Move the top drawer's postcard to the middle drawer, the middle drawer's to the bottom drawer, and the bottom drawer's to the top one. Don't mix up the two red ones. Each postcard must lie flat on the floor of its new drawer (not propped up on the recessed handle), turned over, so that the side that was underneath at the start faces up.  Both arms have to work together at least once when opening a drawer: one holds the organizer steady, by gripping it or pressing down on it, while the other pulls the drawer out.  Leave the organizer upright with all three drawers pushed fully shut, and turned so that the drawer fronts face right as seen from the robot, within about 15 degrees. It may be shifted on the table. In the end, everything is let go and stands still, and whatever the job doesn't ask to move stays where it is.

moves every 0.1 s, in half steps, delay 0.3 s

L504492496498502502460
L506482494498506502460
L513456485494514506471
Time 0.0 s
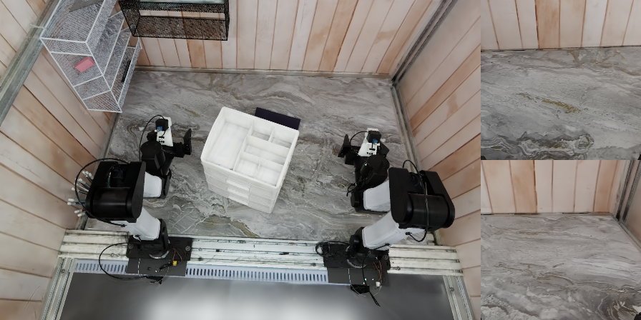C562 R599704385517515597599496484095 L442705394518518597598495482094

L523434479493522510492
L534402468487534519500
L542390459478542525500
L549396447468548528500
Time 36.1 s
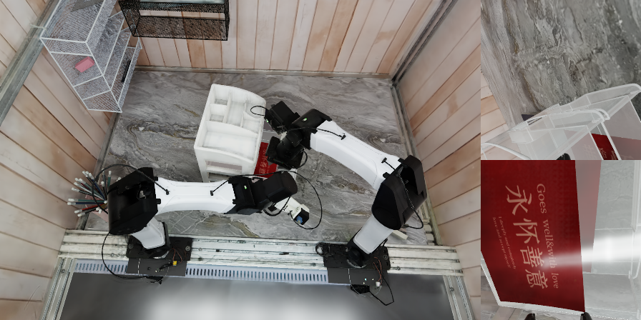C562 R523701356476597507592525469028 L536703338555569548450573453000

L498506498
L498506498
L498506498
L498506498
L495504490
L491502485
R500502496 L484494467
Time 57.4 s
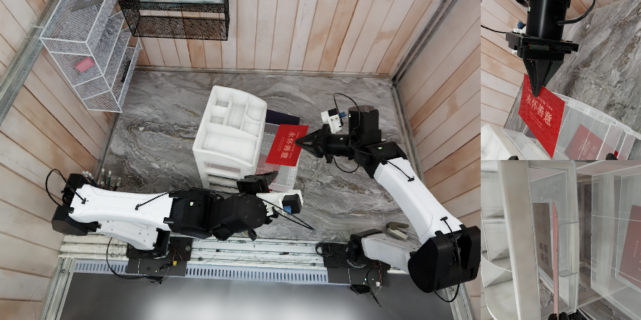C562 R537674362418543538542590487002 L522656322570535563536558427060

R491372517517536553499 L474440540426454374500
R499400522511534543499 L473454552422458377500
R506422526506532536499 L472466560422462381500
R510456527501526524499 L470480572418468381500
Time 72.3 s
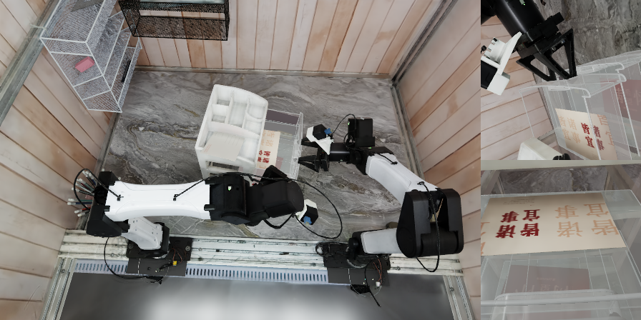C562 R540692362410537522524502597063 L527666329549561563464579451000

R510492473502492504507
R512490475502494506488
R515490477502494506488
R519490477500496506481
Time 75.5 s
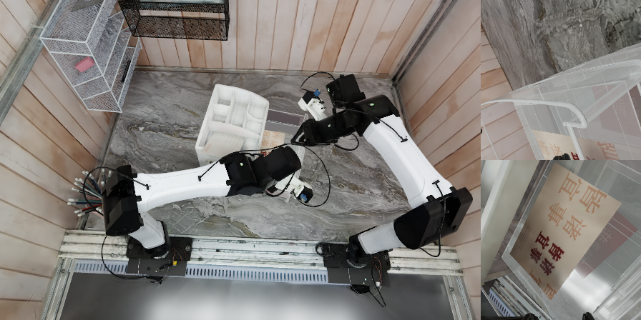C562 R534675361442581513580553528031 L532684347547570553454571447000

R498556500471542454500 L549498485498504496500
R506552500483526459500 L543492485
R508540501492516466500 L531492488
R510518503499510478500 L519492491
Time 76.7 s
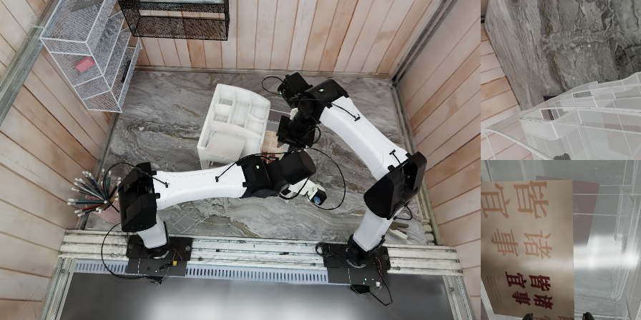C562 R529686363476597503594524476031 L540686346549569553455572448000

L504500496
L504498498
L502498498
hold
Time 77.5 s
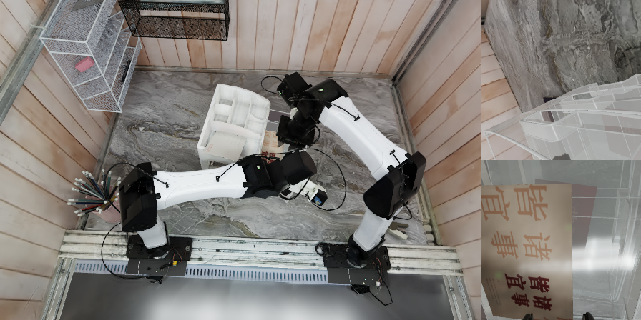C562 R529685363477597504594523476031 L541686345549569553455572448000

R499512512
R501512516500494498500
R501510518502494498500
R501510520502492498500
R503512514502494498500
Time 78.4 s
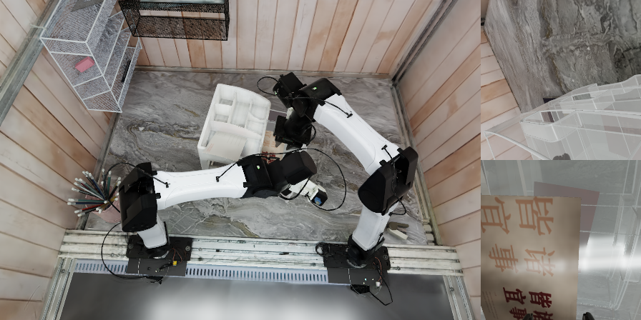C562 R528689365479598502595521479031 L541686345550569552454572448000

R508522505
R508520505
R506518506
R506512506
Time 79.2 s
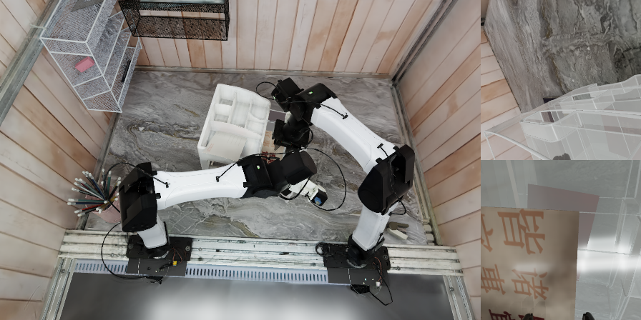C562 R528694365480598501596520479031 L541686345550569552454572448000

R508508503
R508510503
R500500500500500500500
hold
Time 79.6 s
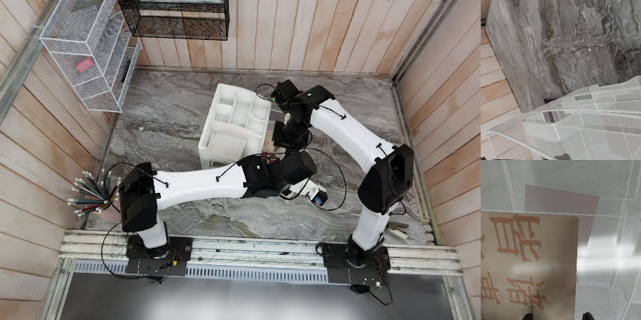C562 R528696365480598501596519479031 L541685345550569552455572448000

hold
R504500502
R504500502
hold
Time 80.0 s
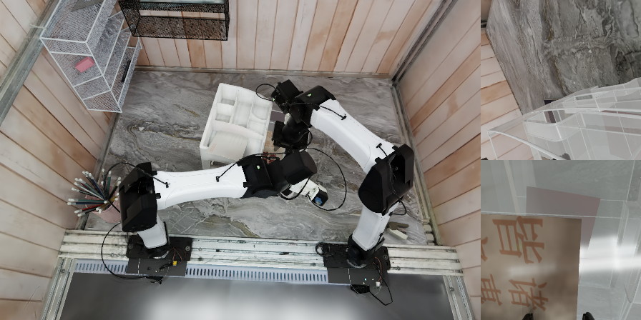C562 R528696366480598502596520479031 L542685345551569552455573448000

R504504504502500502500 L498502500
R506506508506500502500
R502506506 L500502500
R498504506
R494504506
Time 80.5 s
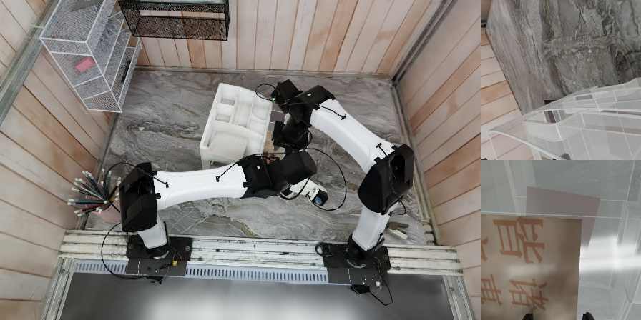C562 R528696366480598502596520479031 L542685345551569552455573448000

R492504506 L502500500
R489504509504500504500
R487504511
R485502511
R481502513
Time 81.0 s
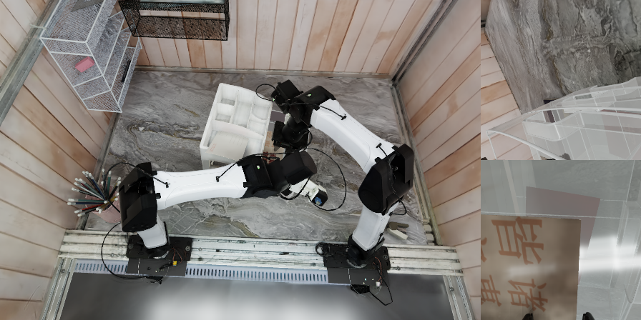C562 R528696365480598502596520479031 L541686345550569552455572448000

R479502511
R477504509
R478502507 L502502500
R480500505 L502504500
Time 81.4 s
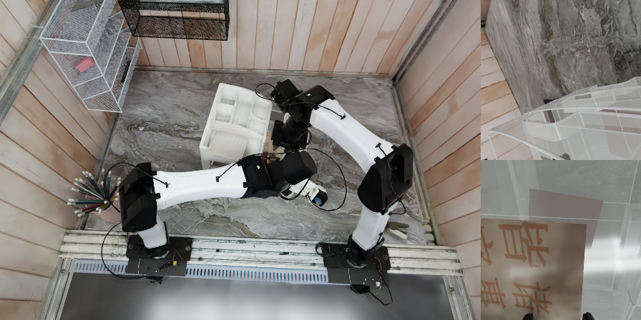C562 R527696366479598503596521479031 L541685345550569552455572448000

R484498505 L504504500
R486496503 L504504500
R490498503 L502504500
R490498501
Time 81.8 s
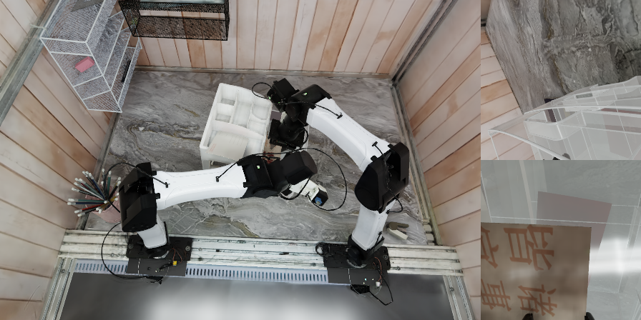C562 R525696367479598503595521479031 L541685345550569552455572448000

R490498501
R490498501
R490498501
R490498501
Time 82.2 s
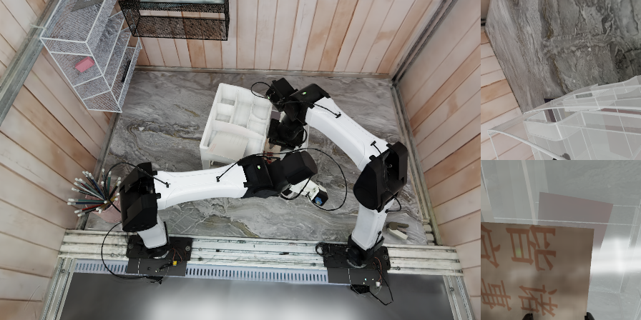C562 R524696368479598503596521479031 L541685345550569553455572448000

R492498500
R492498502
R492498502
R492498502
R494498502
R494498502
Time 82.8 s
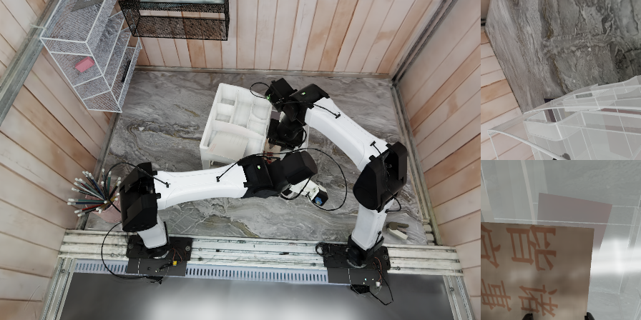C562 R524696368480598504596520479031 L541685345550569553455572448000

R494498502
R494498502
R494498502
R494498502
R494498502
R494498502
R494498502
R494498502
R496498502
R496500502
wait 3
R496488500503500512500
R496476500505500522500
R498468500508500534500
R498460500511500541500 L504500498
R498454500513498543500 L504500498
R498454498513498541500
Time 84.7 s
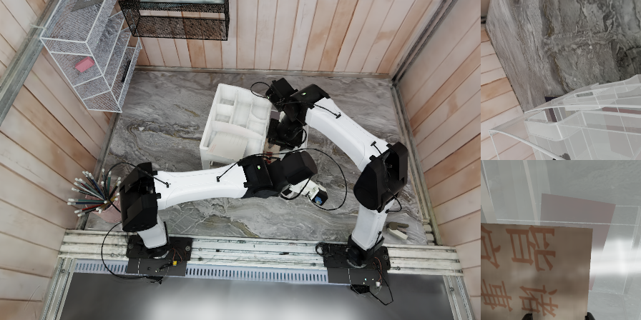C562 R524696368477597504595524478031 L541685345549569554455573448000

R496458498512498539500
R496462498510496539500
R496462498510496537500
R496462498510496535500
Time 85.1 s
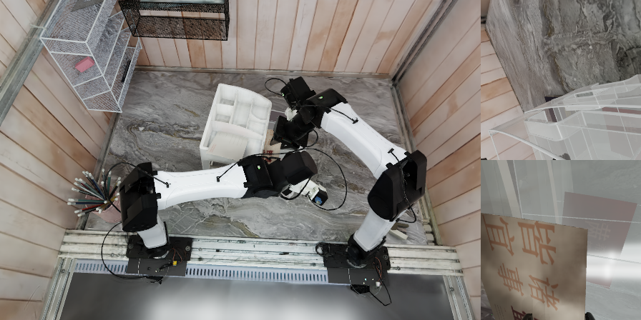C562 R524691368459591508588542478031 L541685345549569554455573448000

R496464496510496531500
R507472492506498526500 L494498500
R517482489503502520493 L492496502
R521488489503502518493 L492496502
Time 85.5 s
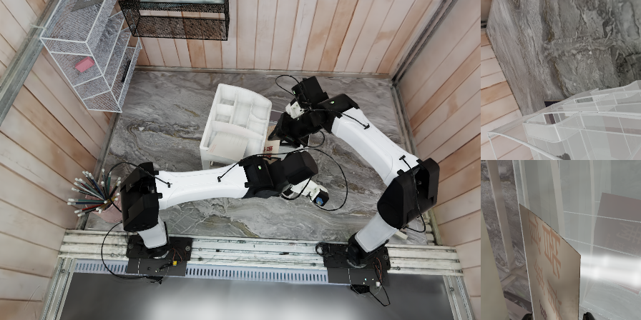C562 R520686369442580512578560482031 L542686345551569552455573448000

R517490489501504512492 L492496500
R515492491498504506500 L494496500
R513494491498506504493 L494496500
R515500489496506502495 L494496502
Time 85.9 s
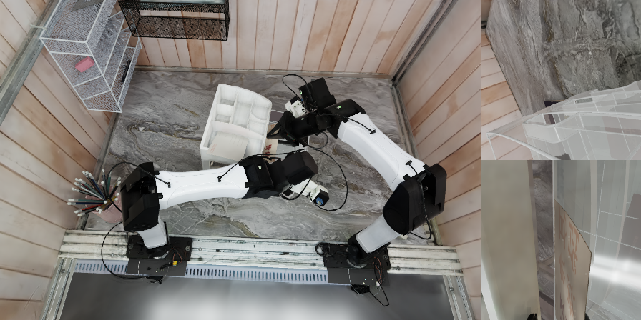C562 R519682369431571514570570486025 L542686345551569552455573448000

R517502489496506500492 L494494502
R519504489496506496494 L496494502
R521506489496506494492 L496494500
R525512488494506494495 L498494500
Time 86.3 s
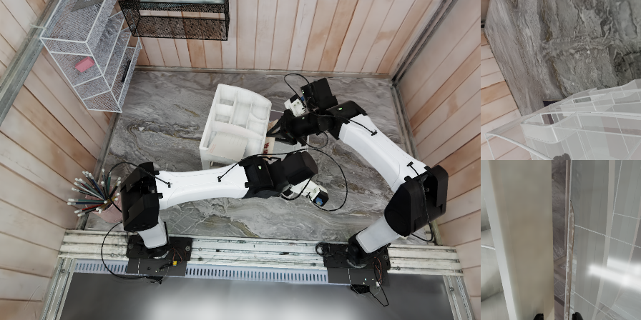C562 R517680370427567515566574488017 L542686345550569552454572448000

R529514488494506494491 L498496500
R529516486494506494494 L498496500
R525512486496504494500 L500496500
R517500489 L506494498
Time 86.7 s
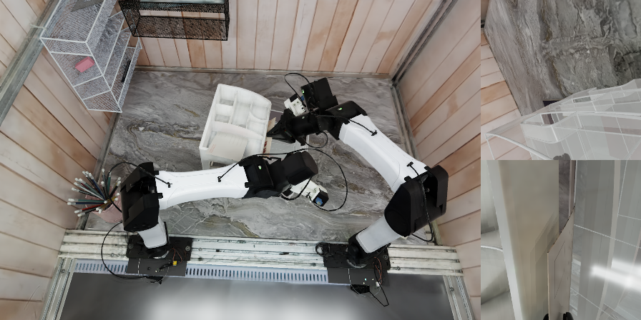C562 R517680370427566515565575487005 L542686345550569552454572448000

R517500489 L504494498
R517500489 L504494498
R517500489 L504494498
R517500489 L504494498
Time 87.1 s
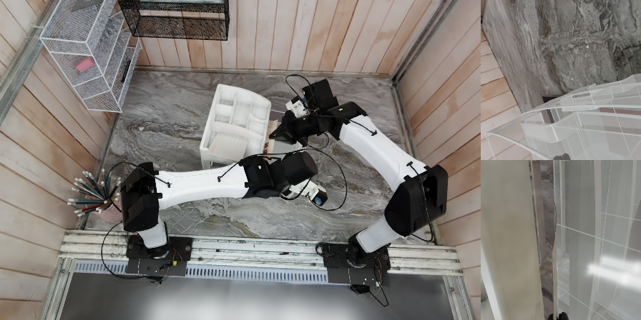C562 R518682370428568514566574485002 L541686345548570553454572448000

R513502491 L504494498
R512506493 L504496500
R508512496496502496499
R508512496496502496499
R506510498
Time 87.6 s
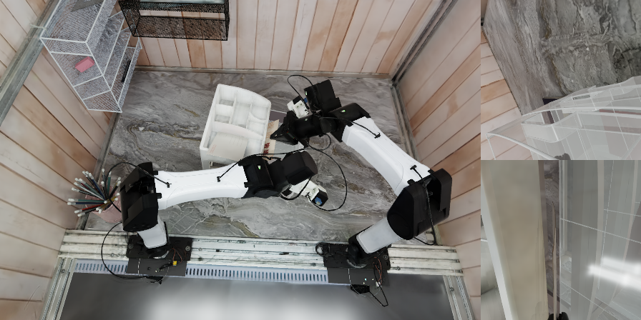C562 R519681369427567515566574486002 L541686345549570552454572448000

R504504500
R504502502
L498502502
hold
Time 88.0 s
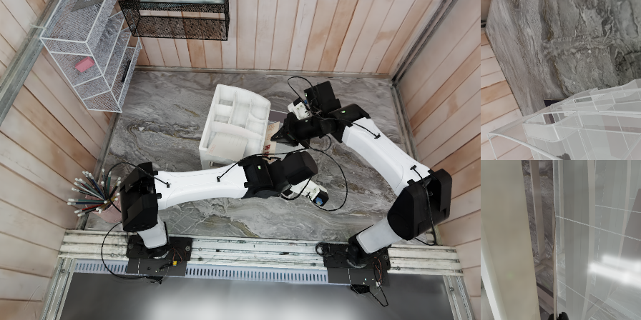C562 R520682368428568514566573485002 L542685345550569552455572448000

hold
hold
hold
R504496500 L498490500
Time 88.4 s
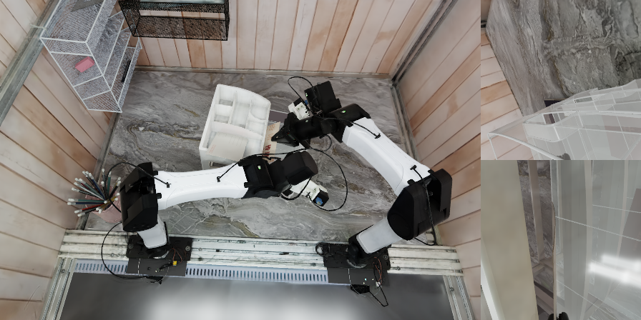C562 R520682368428568514567573485002 L542685345550569552455572448000

R506492500 L498478500
R510490497 L494452494
R508486498 L489432487502498500500
R506484498 L468422464504496500500
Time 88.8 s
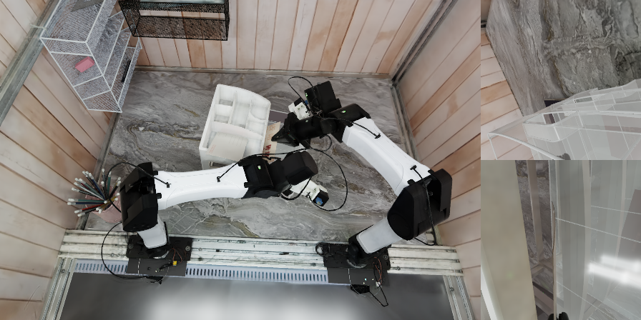C562 R521682368429569515567573484002 L542685345550569552455572448000

R506484498 L444424445508494500500
R508478500 L421422427512490495500
R512472499504496502499 L409418420513484491500
R524456495506496504499 L414432437502470472540
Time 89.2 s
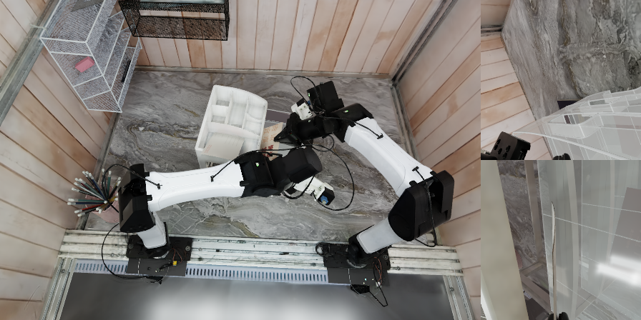C562 R522682368429569515567572482002 L543674341554566552457575450000

R536442492506496504499 L421450459491458458540
R547424485509498515499 L439470490476444439528
R551414481514500525499 L454474507465436422500
R549408475521506545499 L467470514456432409500
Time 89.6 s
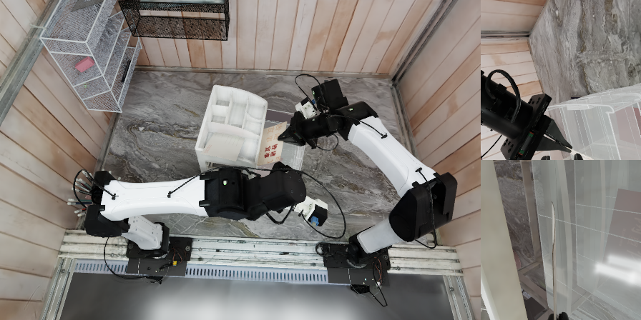C562 R527679368431570516568571481002 L532654323564553556474583450039

R540406471526508559499 L473462516453434397500
R522398475531518572499 L475460520445438387525
R503380488537526582499 L473464524440442381526
R486366499539534584499 L474466528434448376514
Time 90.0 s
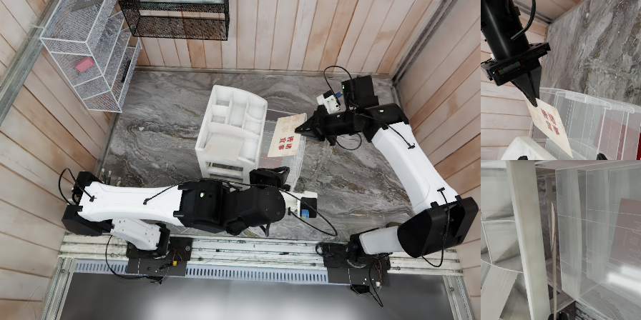C562 R537668366424560526558580483002 L526650322565541564515575435042

R478352507541538584499 L478468527432454374500
R479364515536534568499 L480474527432458376500
R487384519530530556499 L480476529434462380500
R499416522520522537499 L480484539433466384500
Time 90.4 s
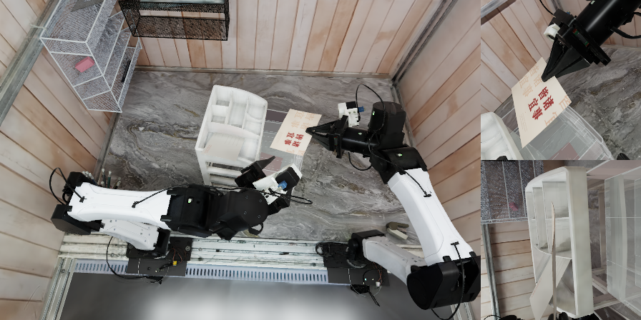C562 R541657361416527547524596488002 L522644325567524571564530430067

R503444520513516523499 L479492547431472386500
R503464516509508513499 L478498565425478384500
R499476508508504507499 L480506571420484381500
R496484506506502506499 L488510569420492381500
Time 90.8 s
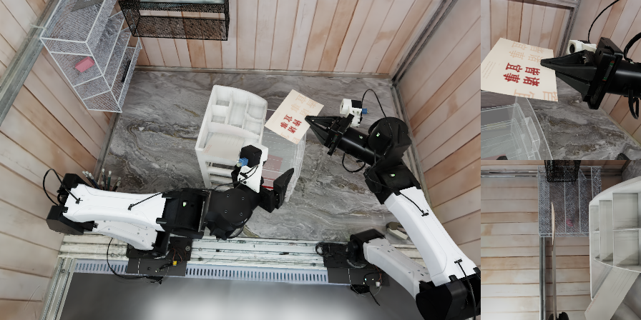C562 R538644362419501559500600498002 L519640328565509576573465442067

R496486504506500504499 L494514563423498385500
R496492504 L501516544438502408500
R496498504 L504516530452504431500
R498502504 L509516513469504460500
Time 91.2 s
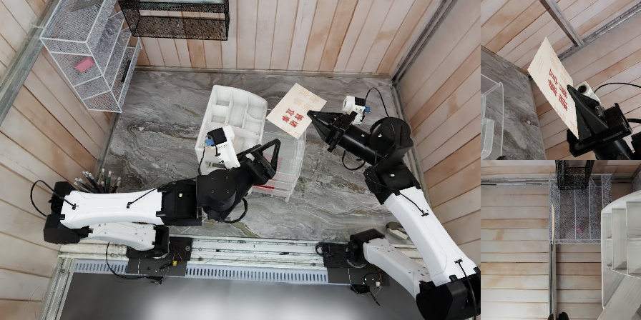C562 R539641363421497561496600501002 L514639340558502581540412473067

L507518510483502481500
L504522508492502495500
L504524508
L502526508498498506500
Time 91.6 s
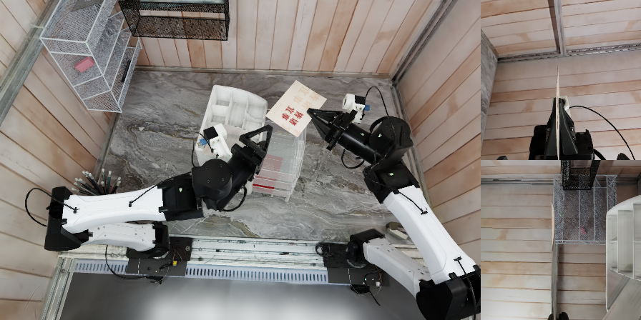C562 R539640363421495561495600503002 L514638344559499581505400495067

L502524508499498508500
L500522508500498508500
L502516506500498506500
L502514502500500506500
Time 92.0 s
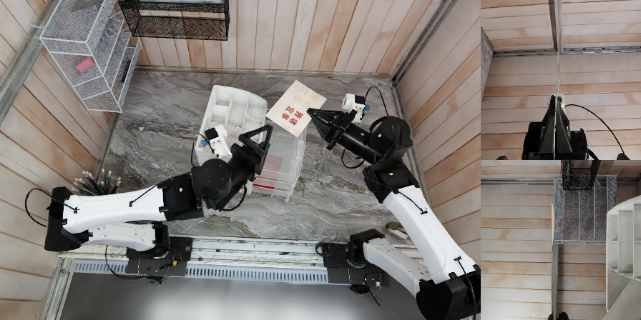C562 R539640363421495561495600503002 L514639344560499580501400498067

L504506502
L502504500
L502504500
hold
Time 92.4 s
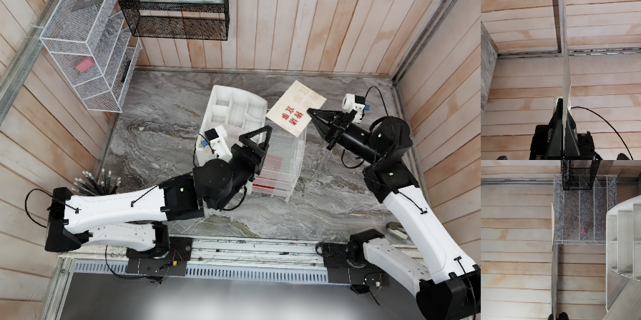C562 R539640364421495561495600502002 L514641345559500581502400498067

hold
L504502506
L507500510
L513496523
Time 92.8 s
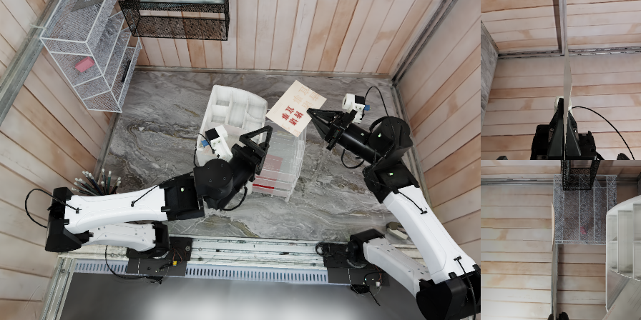C562 R539640364421495561495600502002 L514641345559500581503400498067

L518488531
L523476543
L529462546502502494500
L529456544501502492500
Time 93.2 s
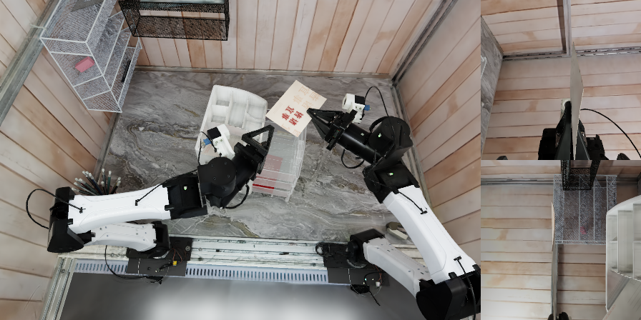C562 R539640364421495561495600502002 L515643347558502581506400499067

L528458538503504490500
L522462525503504490500
L515464517503504490500
L510464507503502490491
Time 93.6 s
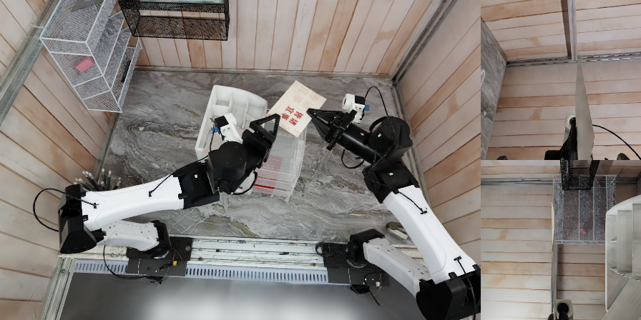C562 R539640364421495561495600502002 L519643356557505582508400500067

L504464504503502490491
L502466500503500490476
L500468500503500490480
L500470502503500490471
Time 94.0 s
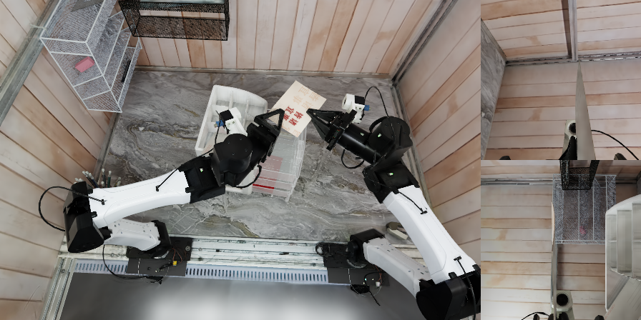C562 R539640363421495561496600502002 L522643359558505581508400500061

L500472502503500490481
L500476502503500492477
L500480502503500492487
L500484502502500494485
